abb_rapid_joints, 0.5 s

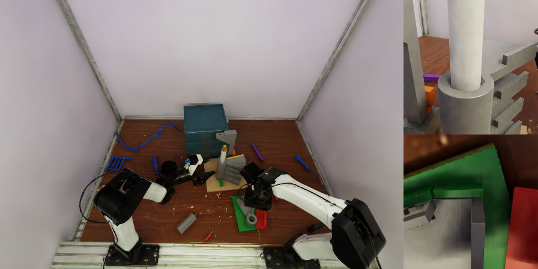R joints 34 79 49 -59 0 47, 182 -180 61, 2 1 -100, -22 -98 -2, 37. L joints -31 103 32 70 38 1, 314 9 149, 38 -92 -3, -92 -38 1, 63. Camera -110 35 874, 64 1 -77, 2 -100 0
T_ROB_R: MoveAbsJ [33.8,78.6,48.9,-58.8,0.2,47.0], vmax, fine, tool0;
T_ROB_R: g_MoveTo 36.5;
T_ROB_L: MoveAbsJ [-30.7,102.5,31.6,69.6,38.2,0.8], vmax, fine, tool0;
T_ROB_L: g_MoveTo 63.4;

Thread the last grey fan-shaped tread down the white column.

T_ROB_R: MoveAbsJ [34.0,79.6,46.7,-56.7,0.1,47.1], vmax, fine, tool0;
T_ROB_R: g_MoveTo 36.3;
T_ROB_L: g_MoveTo 64.2;
